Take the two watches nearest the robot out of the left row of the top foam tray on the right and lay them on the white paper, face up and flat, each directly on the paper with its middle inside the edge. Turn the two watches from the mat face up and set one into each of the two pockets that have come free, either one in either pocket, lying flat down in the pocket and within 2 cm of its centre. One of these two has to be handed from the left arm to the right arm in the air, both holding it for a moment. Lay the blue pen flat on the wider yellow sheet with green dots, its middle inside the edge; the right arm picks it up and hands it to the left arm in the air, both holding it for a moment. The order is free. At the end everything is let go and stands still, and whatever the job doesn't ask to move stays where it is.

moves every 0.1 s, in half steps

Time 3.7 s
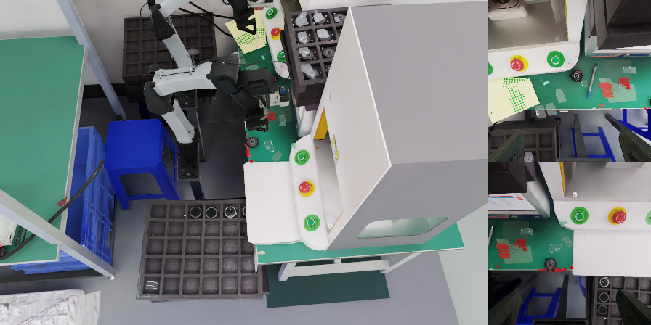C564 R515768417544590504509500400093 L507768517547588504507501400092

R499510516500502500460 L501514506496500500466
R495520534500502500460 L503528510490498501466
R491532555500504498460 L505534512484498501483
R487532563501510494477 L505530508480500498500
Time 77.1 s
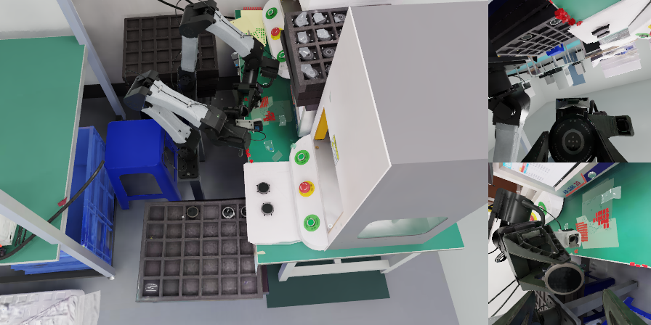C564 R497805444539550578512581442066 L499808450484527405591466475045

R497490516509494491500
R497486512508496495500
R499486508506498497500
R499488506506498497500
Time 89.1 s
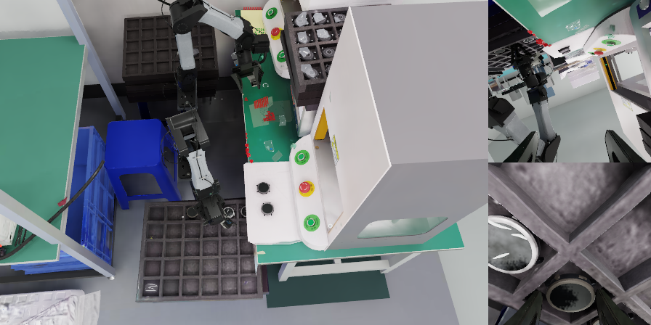C564 R467868373499600502432501426053 L505806472518528406593463507066

R498500500500500500495
hold
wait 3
R500492498
R500482496
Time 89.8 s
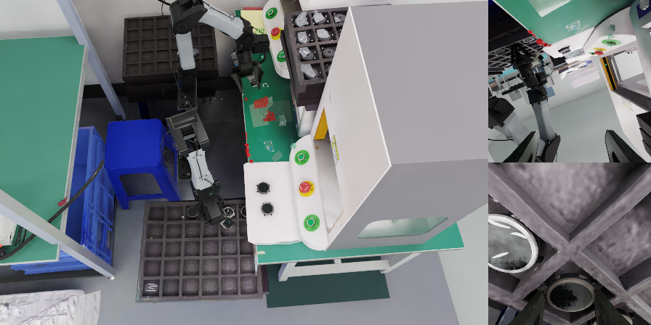C564 R467868373499600502432501426049 L505806472518528406593463507066

R500466496496500498500
R505450490492500495500
R506428480490500495500
R508414471492500495500
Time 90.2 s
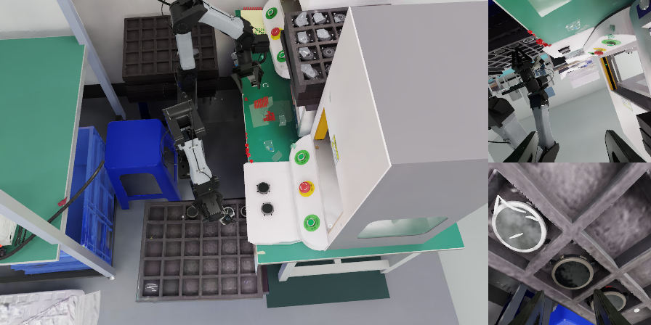C564 R466861375498600504432502426049 L505806472518528406593463507066

R512398453490498495500
R518386433487500493500
R516390431485500493500
R513400441487500493500
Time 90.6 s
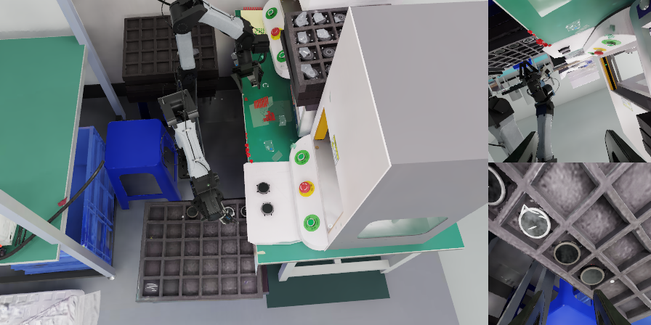C564 R467846370498600504432501426049 L505806472518528406593463507066

R510432457488500495500
R509456465488500495500
R506472476492500495500
R504476478492500495500
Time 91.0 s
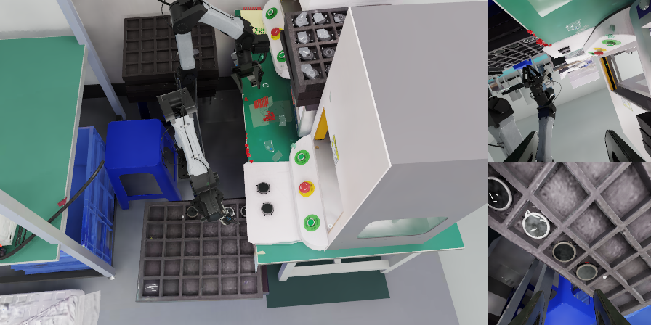C564 R468842368498600503433501426049 L505806472518528406593463507066

R504476476492500495500
R506476476492500495500
R505480482492500497500
R503486490
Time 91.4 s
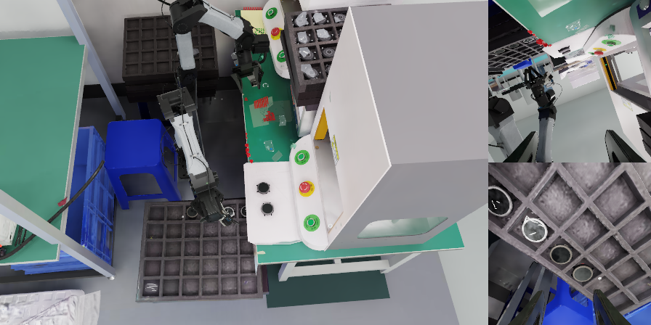C564 R468840365500600500433500426049 L505806472518528406593463507066

R500494496
hold
hold
hold
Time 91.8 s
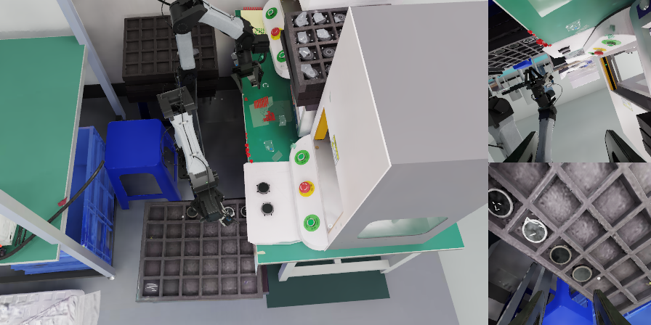C564 R469839365500600499433499426049 L505806472518528406593463507066

hold
hold
hold
hold
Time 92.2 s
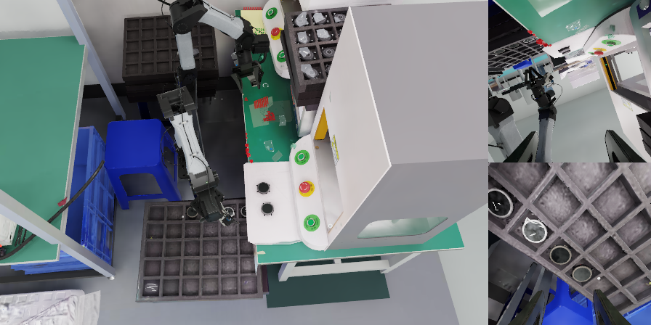C564 R469839365500600499433499426049 L505806472518528406593463507066

hold
hold
hold
hold
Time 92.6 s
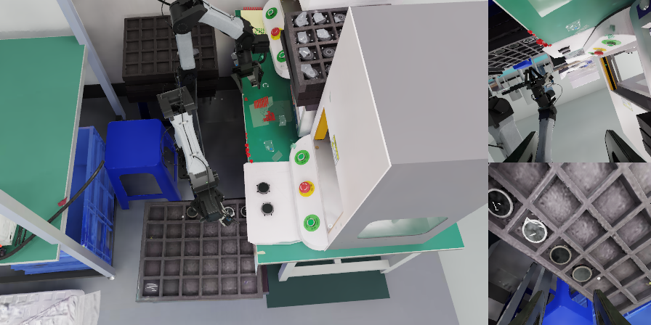C564 R469839365500600499433499426049 L505806472518528406593463507066

done
